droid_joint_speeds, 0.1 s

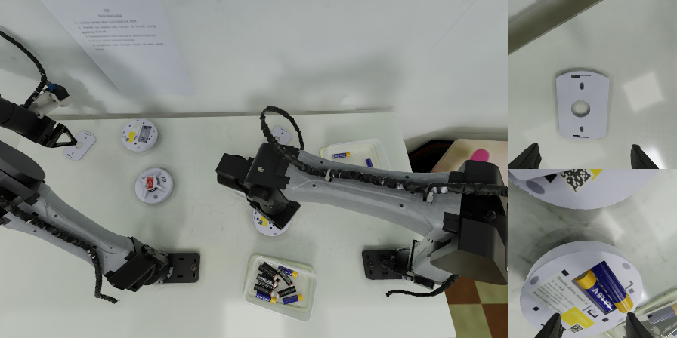R joints 67 117 93 -74 -6 108, 122 21 65, -16 -9 -98, -65 -74 17, 49. L joints 43 127 111 -72 8 70, 340 591 74, 12 -7 -99, -46 -89 1, 71. Camera 43 73 624, 33 -1 -94, -2 -100 0

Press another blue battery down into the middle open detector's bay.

[0.01, 0.03, -0.05, 0.07, 0.02, 0.00, 0.46, 0.00, 0.11, -0.12, 0.24, 0.00, 0.05, 0.23]
